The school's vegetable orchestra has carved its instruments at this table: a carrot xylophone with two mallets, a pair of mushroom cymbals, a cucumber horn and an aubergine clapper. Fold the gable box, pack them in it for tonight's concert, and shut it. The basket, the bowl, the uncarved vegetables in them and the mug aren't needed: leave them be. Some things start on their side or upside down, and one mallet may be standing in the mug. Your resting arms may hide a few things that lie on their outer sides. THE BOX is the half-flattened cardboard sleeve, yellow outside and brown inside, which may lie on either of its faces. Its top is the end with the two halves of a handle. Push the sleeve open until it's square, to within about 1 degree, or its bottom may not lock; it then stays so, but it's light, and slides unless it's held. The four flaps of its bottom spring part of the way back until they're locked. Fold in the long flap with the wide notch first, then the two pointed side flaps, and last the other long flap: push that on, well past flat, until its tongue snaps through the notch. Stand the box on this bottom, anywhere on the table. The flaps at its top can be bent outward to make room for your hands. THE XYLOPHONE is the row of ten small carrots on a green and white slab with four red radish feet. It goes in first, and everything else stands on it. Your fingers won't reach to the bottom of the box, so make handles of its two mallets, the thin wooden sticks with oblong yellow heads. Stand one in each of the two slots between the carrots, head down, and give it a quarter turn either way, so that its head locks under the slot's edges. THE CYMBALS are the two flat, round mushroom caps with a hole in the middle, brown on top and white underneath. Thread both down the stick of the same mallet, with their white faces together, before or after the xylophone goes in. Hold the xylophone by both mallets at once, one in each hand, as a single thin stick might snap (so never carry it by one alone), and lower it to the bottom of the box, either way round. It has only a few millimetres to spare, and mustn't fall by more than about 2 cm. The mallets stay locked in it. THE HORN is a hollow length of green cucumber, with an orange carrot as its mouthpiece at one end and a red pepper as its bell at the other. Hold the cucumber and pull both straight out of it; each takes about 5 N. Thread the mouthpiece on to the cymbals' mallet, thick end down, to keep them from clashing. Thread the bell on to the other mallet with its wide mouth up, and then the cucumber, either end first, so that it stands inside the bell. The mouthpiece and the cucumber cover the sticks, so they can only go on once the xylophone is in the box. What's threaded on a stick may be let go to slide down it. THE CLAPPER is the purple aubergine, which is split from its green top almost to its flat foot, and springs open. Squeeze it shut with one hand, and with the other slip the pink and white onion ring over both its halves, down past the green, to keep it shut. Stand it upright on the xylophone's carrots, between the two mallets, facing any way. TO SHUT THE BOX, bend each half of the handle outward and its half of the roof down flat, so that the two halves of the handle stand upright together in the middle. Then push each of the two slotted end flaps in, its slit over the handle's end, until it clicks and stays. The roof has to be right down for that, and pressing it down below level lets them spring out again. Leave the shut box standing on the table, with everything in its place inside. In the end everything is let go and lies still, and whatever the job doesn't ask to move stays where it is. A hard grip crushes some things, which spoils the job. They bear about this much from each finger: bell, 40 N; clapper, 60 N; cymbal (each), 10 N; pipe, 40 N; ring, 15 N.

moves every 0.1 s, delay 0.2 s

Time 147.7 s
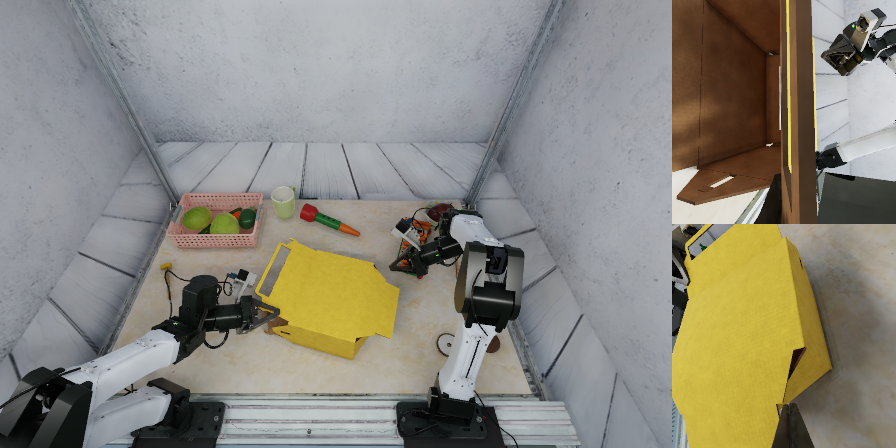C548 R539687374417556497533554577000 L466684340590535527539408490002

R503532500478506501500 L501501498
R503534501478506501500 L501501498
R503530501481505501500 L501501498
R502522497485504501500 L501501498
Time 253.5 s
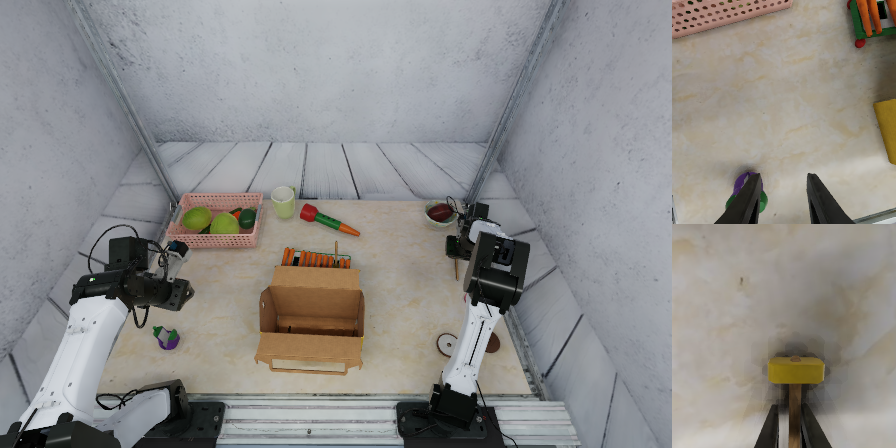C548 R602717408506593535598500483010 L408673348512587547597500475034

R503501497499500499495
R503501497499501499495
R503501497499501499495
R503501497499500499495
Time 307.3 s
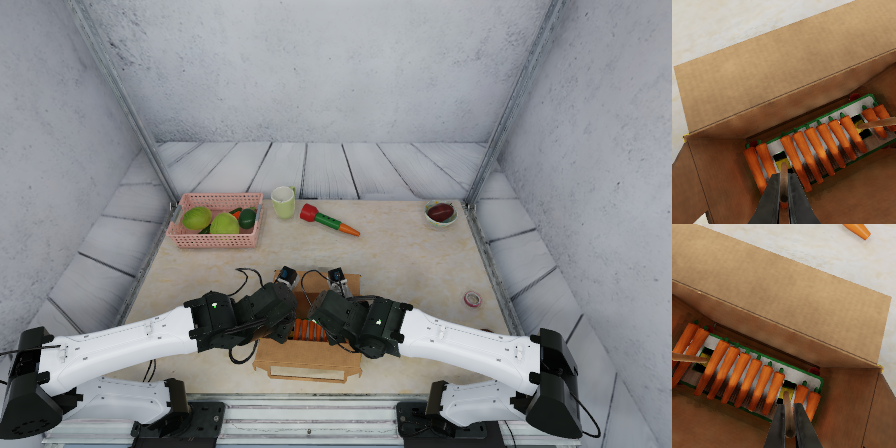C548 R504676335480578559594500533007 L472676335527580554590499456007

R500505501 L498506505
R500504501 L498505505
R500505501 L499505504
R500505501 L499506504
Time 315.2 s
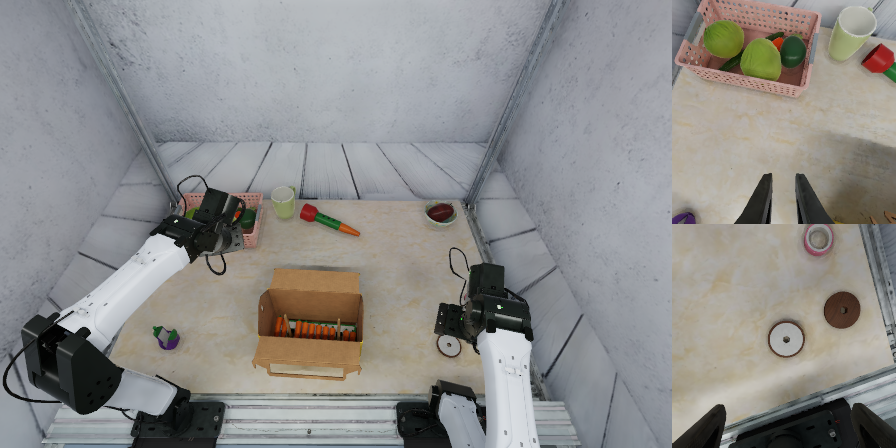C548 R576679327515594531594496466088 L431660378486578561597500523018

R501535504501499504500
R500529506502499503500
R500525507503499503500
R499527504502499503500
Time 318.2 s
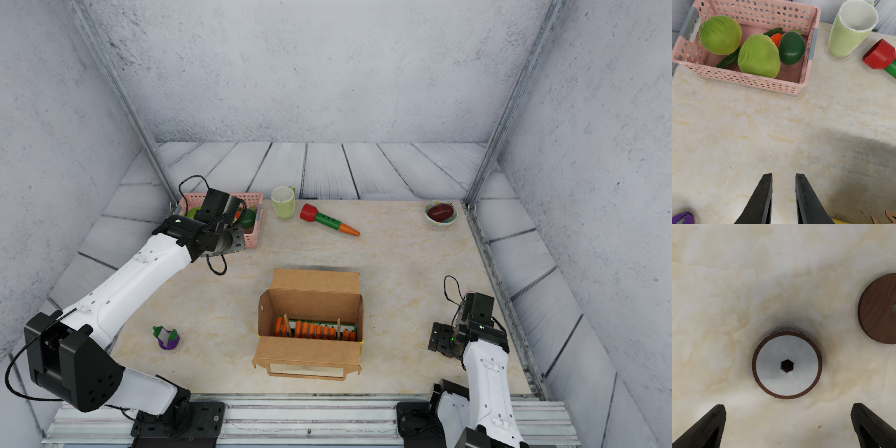C548 R578711327511595528594500465088 L431661378486578561597499523018

R507509519506500498500
R506504515506501498500
R504501511505501498500
R503501508503500499500
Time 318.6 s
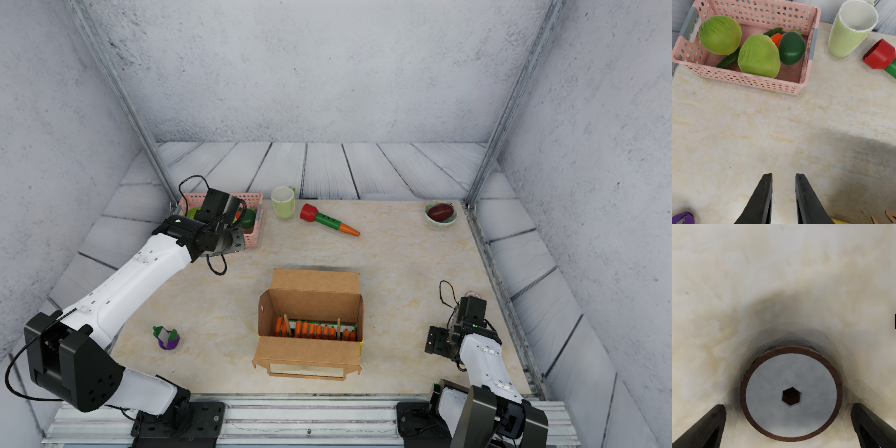C548 R579717330511595529594500465088 L431661378486578561597499523018

R502501505501501499495
R501500503501501500495
R501500501500501500495
R501500500500501500495
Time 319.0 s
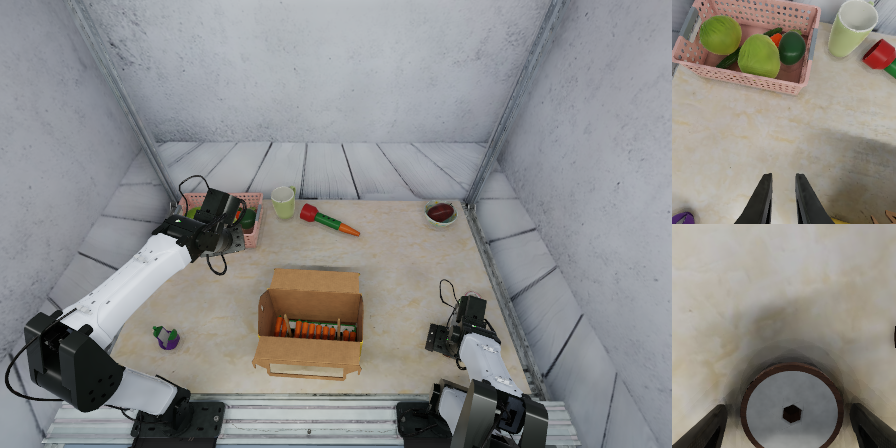C548 R580718332511594531594500466084 L431661378486578561597499523018

R501500500500501500495
hold
hold
hold
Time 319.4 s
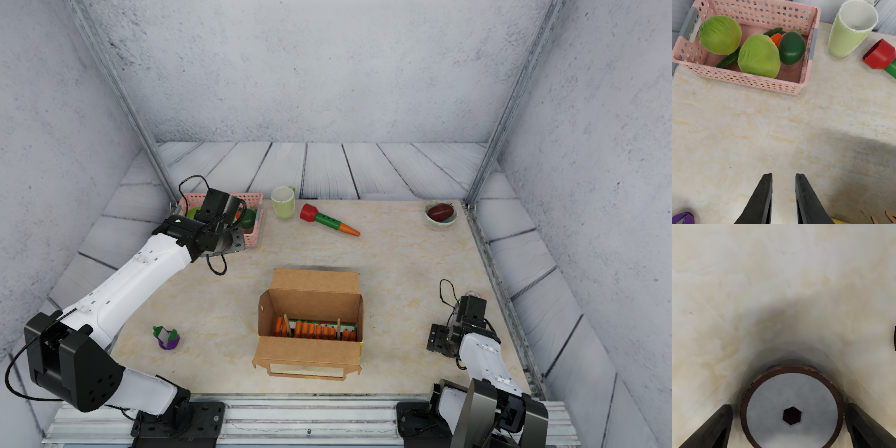C548 R580718332511594531594500466078 L431661378486578561597499523018

hold
R500500500500500500495
R500500500500500500495
R500500500500500500495
R500500500500500500495
R500500500500500500495
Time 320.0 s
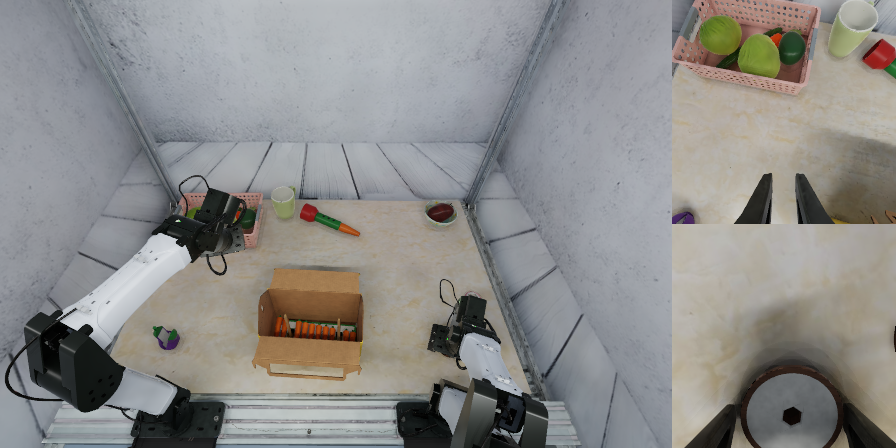C548 R580718332511594532594500466073 L431661378486578561597499523018

R500500500500500500495
R500500500500500500495
hold
hold
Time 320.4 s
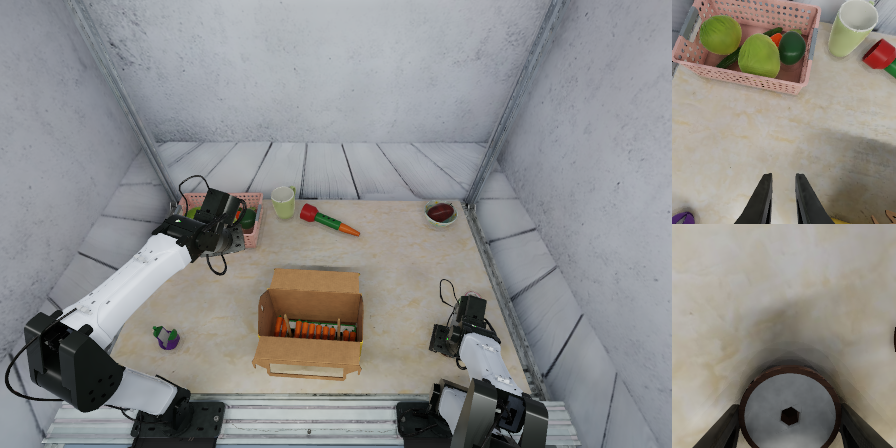C548 R580718332511594532594500466066 L431661378486578560597499523018

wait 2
R500485500
R500471499
R496457500500498500500
R492450501501495499500
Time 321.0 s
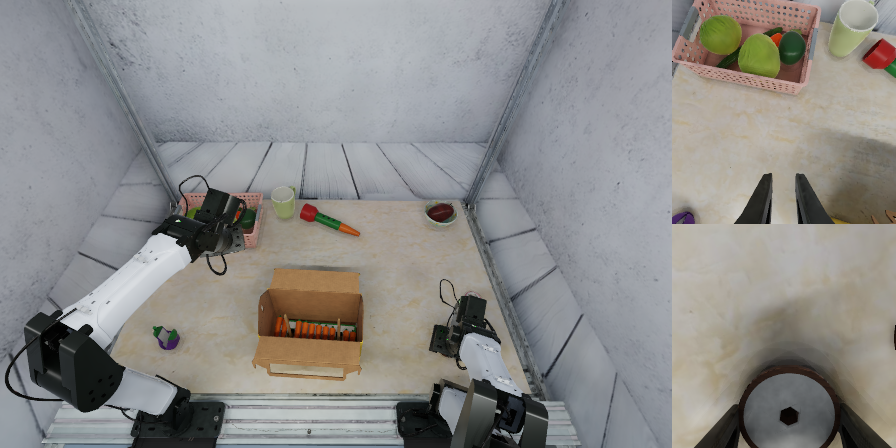C548 R579716332511594531594500466066 L431661378486578560597499523018

R480453495498488500500
R469456491496482501500
R463456489495478500500
R462455489495476500500
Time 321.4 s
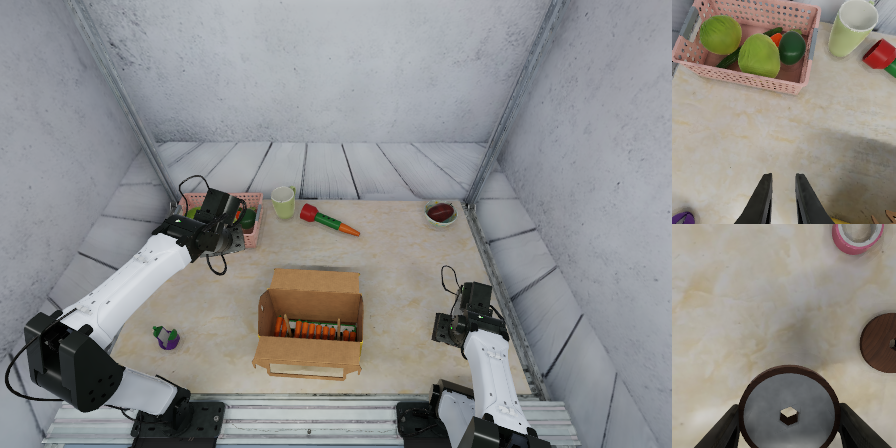C548 R575700335509593536597500475066 L431661378486578560597499523018

R462455489496475499500
R463455489496475499500
R463455489496475499500
R465455489497475498500
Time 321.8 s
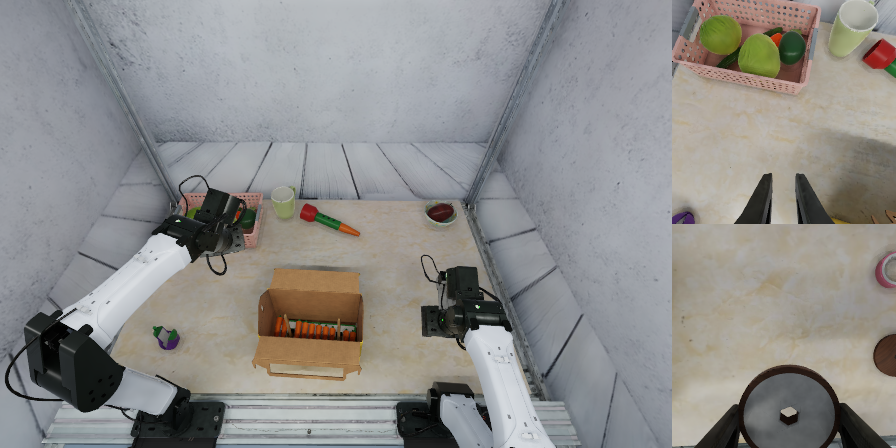C548 R562685335499593537600500501066 L431661378486578560597499523018

R465456490497475498500
R466457489497475498500
R467456490498475498500
R467456491498475498500
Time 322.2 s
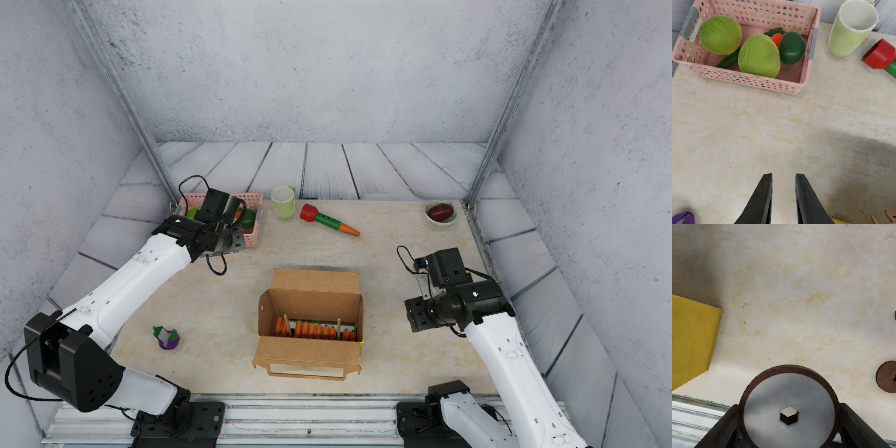C548 R549669334490593535596500528066 L431661378486578561597499523018

R467456491498474498500
R467457490499473498500
R467464489499473498500
R467472489498473498500
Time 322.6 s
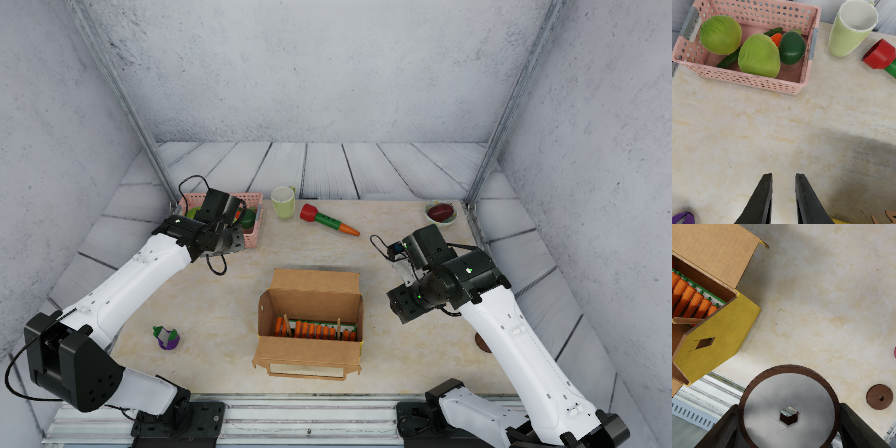C548 R537655335483593531585498552066 L431661378486578561597499523018

R467485490497473497500
R466493491498472497500
R466503491498472498500
R465508493499471499500
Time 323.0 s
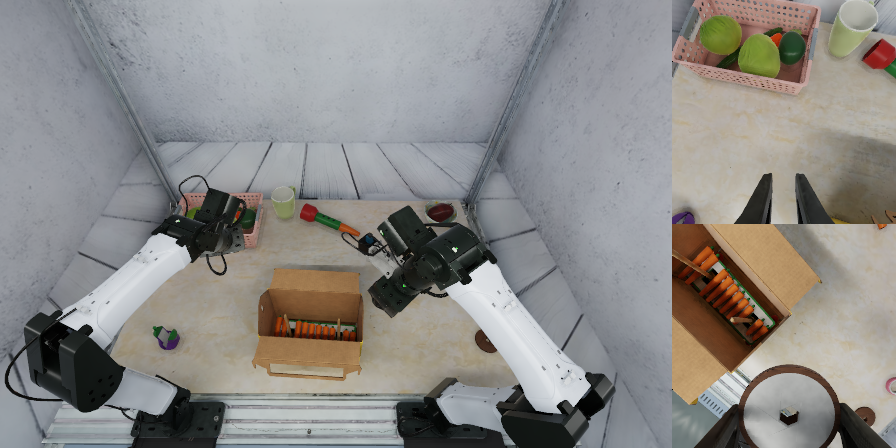C548 R525649334478594524568497573066 L431661378486578561597499523018

R463510495500471500500
R460512497501471501500
R459514498501471501500
R459515498500471501500
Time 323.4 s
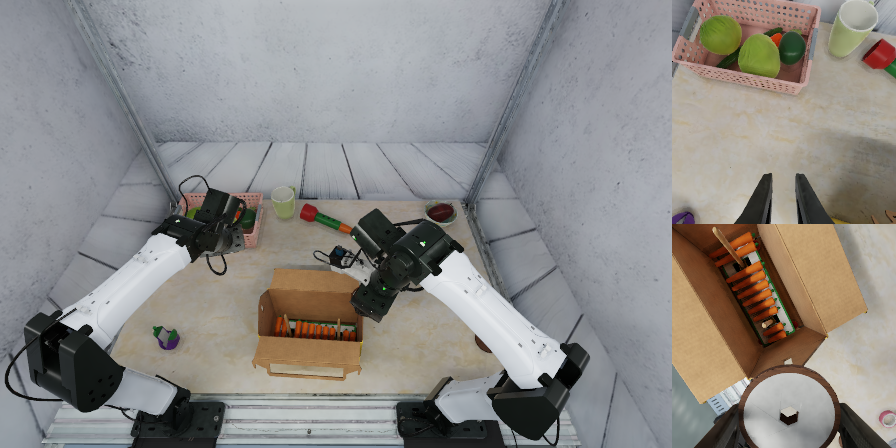C548 R515653332475596515546498589066 L431661378486578561597499523018

R459516498500470502500
R458516497500470502500
R458514497501469503500
R457513496501469504500
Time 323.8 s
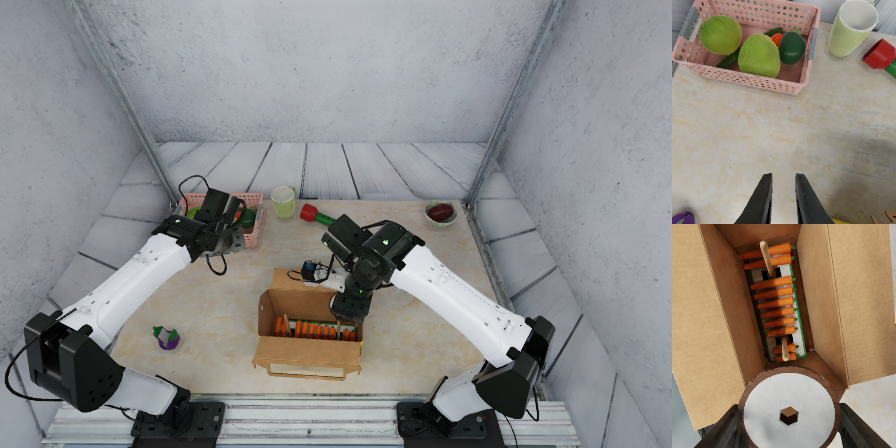C548 R503660332474596507521499598066 L431661378486578561597499523018

R459509497501471505500
R462505498501474506500
R468502497501477506500
R478499497500483505500
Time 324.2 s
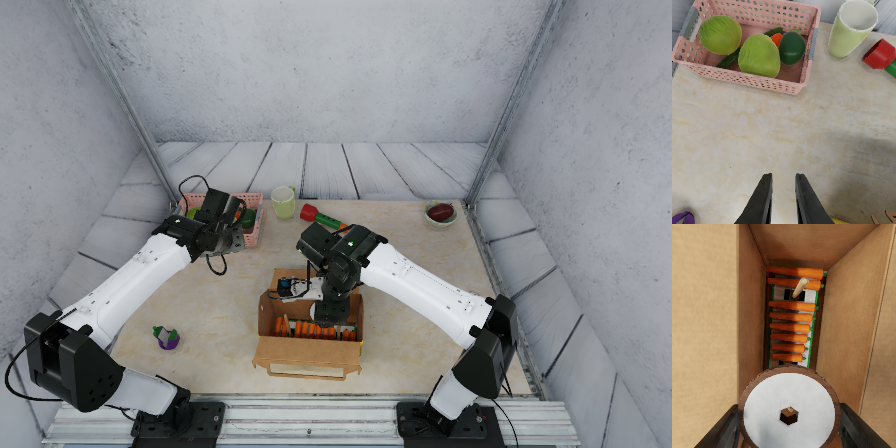C548 R491667331474596499495500600066 L431661378486578561597499523018

R482498496500485504500
R483498496500487504500
R483499495499487503500
R484499495499488503500
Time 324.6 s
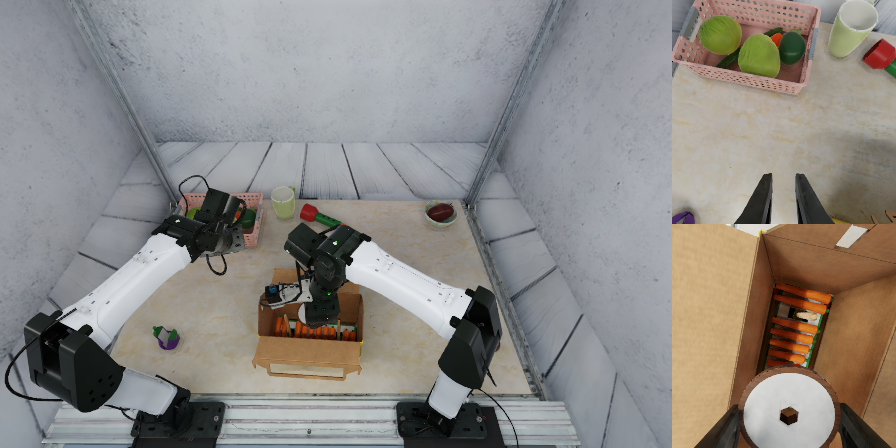C548 R486669332472596496482499598066 L431661378486578561597499523018

R485499495499489503500
R487498494499490503500
R487498494499490503500
R487498495499491503500
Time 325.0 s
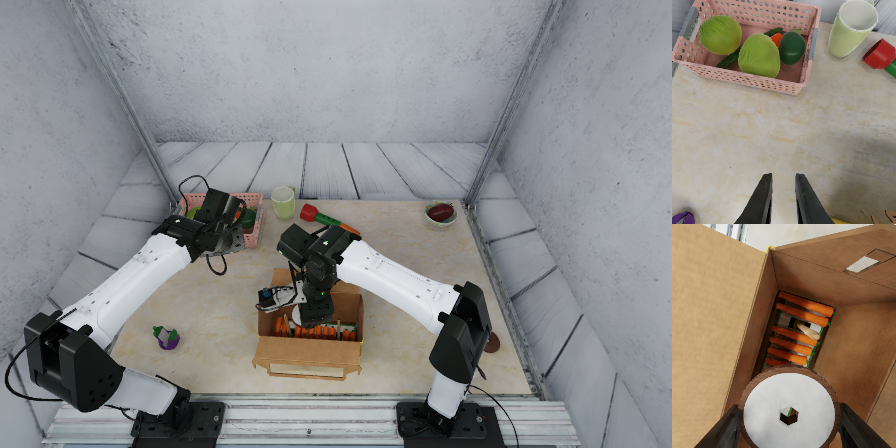C548 R483670332472596494474499597066 L431661378486578561597499523018

R490497495499493503500
R492496495499494503500
R494495495498495503500
R495495495498496502500
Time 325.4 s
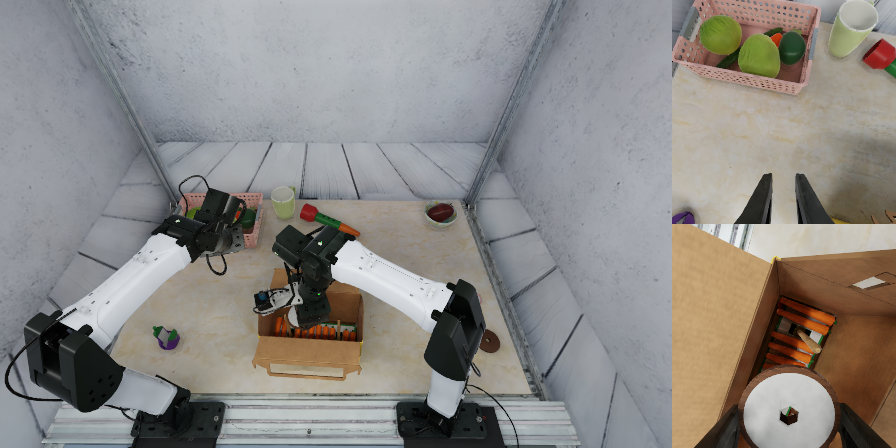C548 R481671332472596493470498596066 L431661378486578561597499523018

R495495495498496502500
R495495495498497502500
R497497495498497501500
R499499496
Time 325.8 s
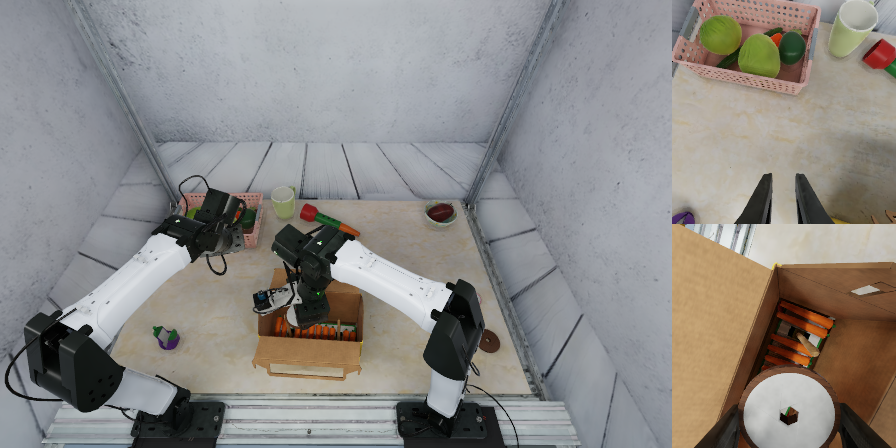C548 R480670332470595492469498595066 L431661378486578561597499523018

R500500497
R501500498
hold
hold
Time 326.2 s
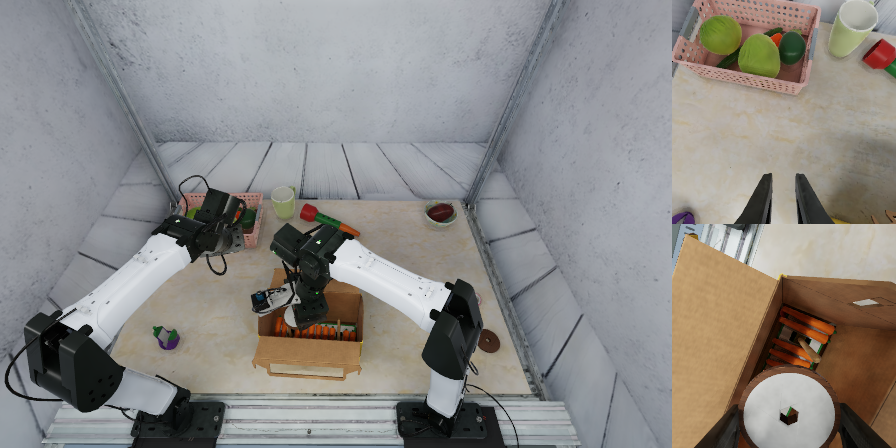C548 R479670331470595490467499594066 L431661378486578561597499523018

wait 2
R493502504501501501500
R487504507
R487505507
R486505508502501501500
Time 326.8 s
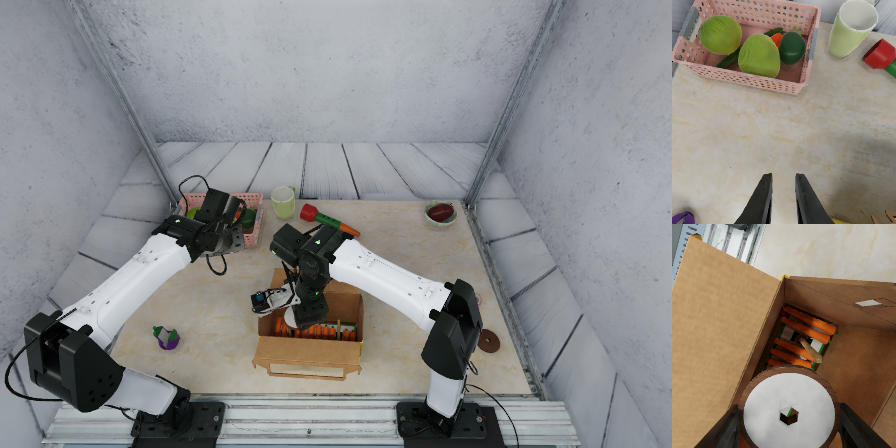C548 R478670331470595490466499594066 L431661378486578561597499523018

R487504508502501502500
R486502509503501502500
R488502508502502502500
R490502508502502501500
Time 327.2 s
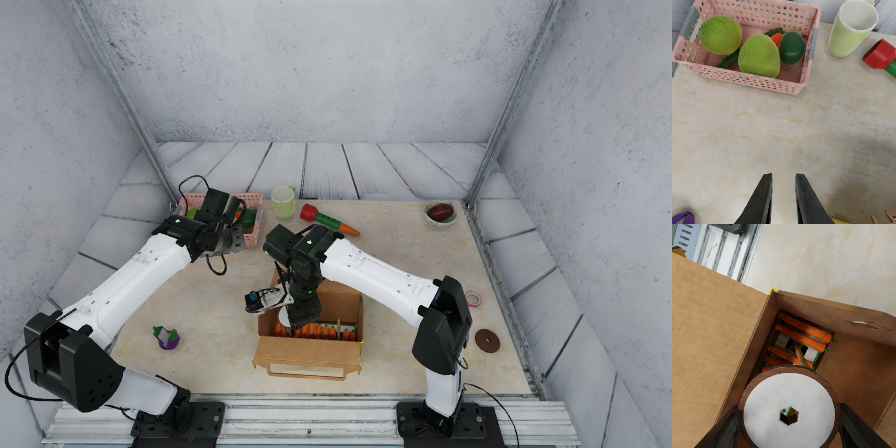C548 R474672332470595490465499594066 L431661378486578561597499523018

R491501508
R492500507
R495504506
R498507504
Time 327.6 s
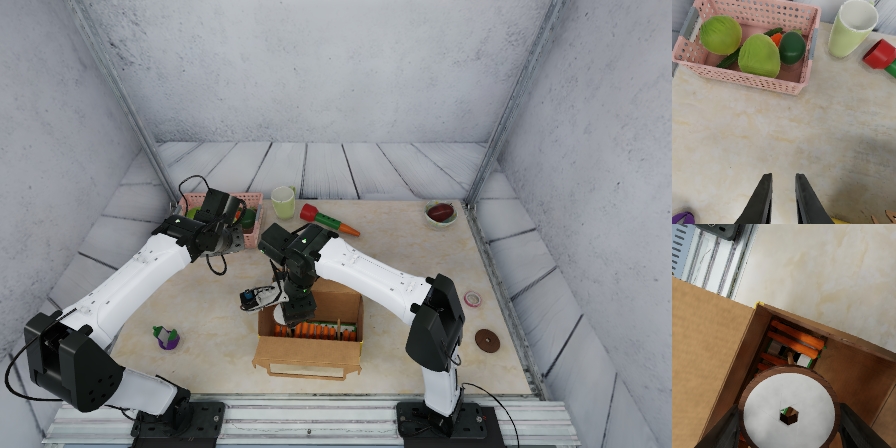C548 R471672334469594491465498594066 L431661378486578561597499523018

R499507504
R499507503
R501507502
R502508502
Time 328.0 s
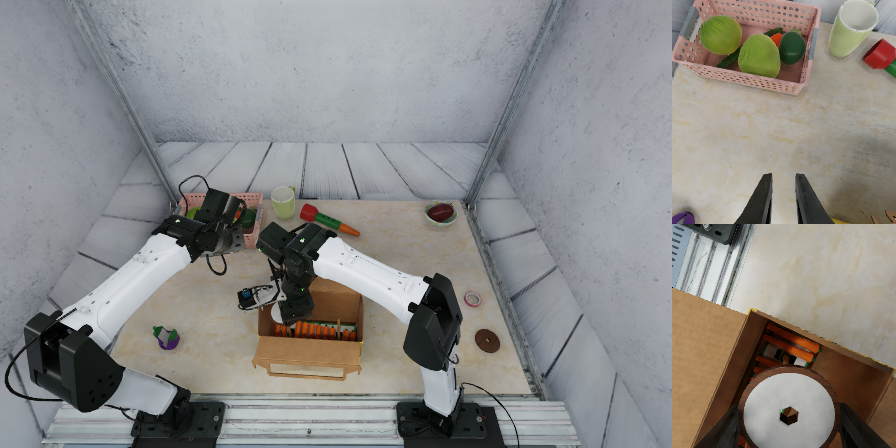C548 R470672334467594491465497594066 L431661378486578561597499523018

R502508502500503498500
R502507502500503498500
R502505502
R501503502
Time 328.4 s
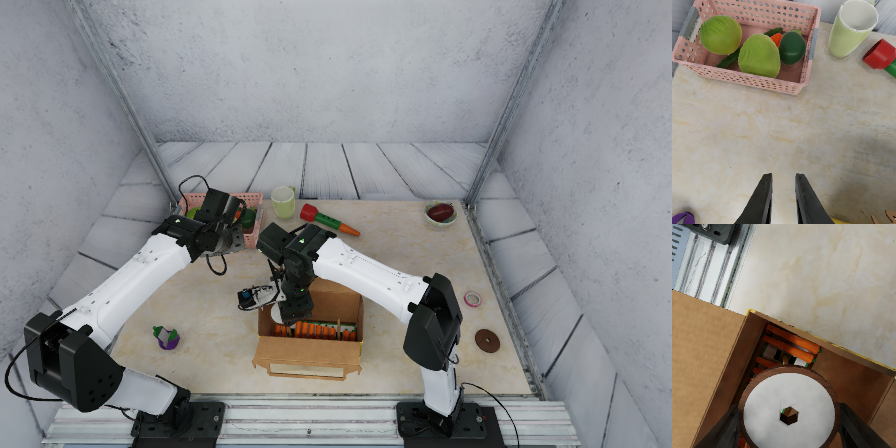C548 R471673334468594491466497594066 L431661378486578561597499523018

R501502502
hold
hold
hold
